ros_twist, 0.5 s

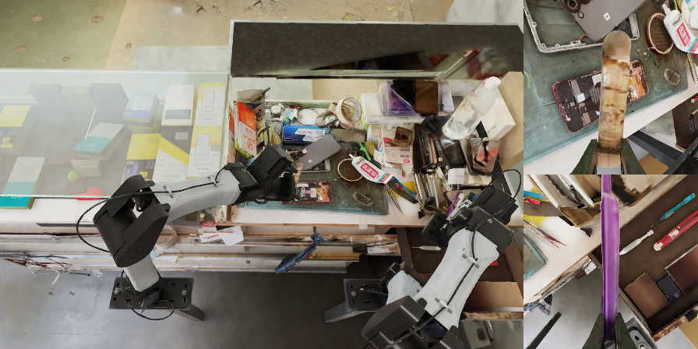R 125 -423 116, 26 -19 -95, -62 -79 -1, 10. L 262 -57 89, 28 -54 -80, -22 -84 49, 21. Camera -118 25 887, 47 0 -88, 1 -100 1

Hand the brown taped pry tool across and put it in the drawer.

right_twist: {linear: {x: -0.066, y: -0.101, z: -0.148}, angular: {x: -0.02, y: 0.00, z: -1.05}}
right_gripper: {position: 0.000}
left_twist: {linear: {x: -0.001, y: -0.026, z: 0.014}, angular: {x: -0.22, y: 0.06, z: 0.00}}
left_gripper: {position: 0.010}
